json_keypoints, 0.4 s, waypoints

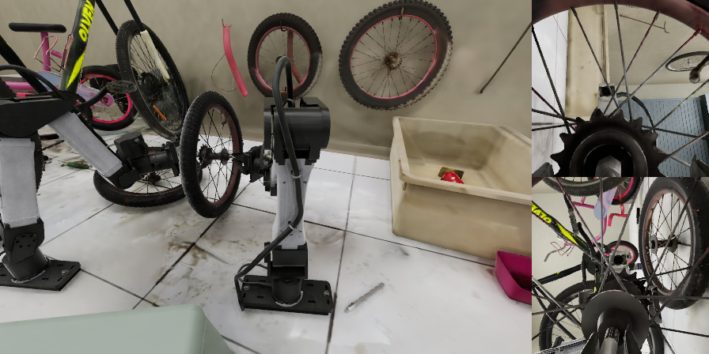R 324 -140 200, 49 87 0, -4 2 -100, 14. L 338 -16 202, 37 -92 9, -3 9 100, 87. Camera -331 -301 494, 87 9 -48, 10 -100 -1
{"right": {"points": [265.6, -244.8, 200.4, 325.1, -140.5, 217.0, 323.8, -139.9, 182.7]}, "left": {"points": [293.2, 94.6, 190.7, 336.3, -11.4, 255.4, 339.7, -20.9, 148.8]}}

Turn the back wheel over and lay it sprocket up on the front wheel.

{"right": {"points": [263.9, -237.9, 197.4, 315.9, -129.7, 205.9, 315.5, -129.7, 185.9]}, "left": {"points": [288.7, 100.8, 185.2, 329.8, -7.8, 248.8, 328.2, -16.1, 137.3]}}
